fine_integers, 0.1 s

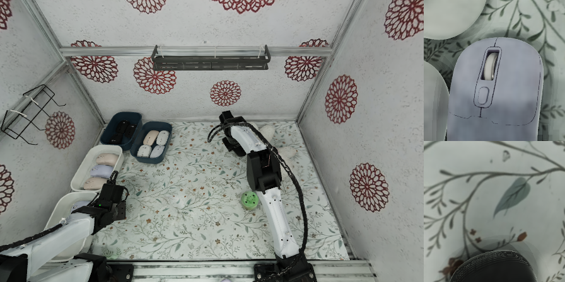R 558 -192 26, 33 -24 -91, 37 -86 36, 58. L 225 343 27, 42 39 -82, 22 -92 -32, 57. Camera -59 -62 796, 64 0 -77, -1 -100 0
55808,-19232,2611,27305,6141,4014,5845,22502,34303,2677,-26799,-1943,-6537,5651

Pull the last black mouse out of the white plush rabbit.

54675,-17804,4494,27392,6165,3923,4552,22111,33356,5444,-26796,-1933,-6460,4402
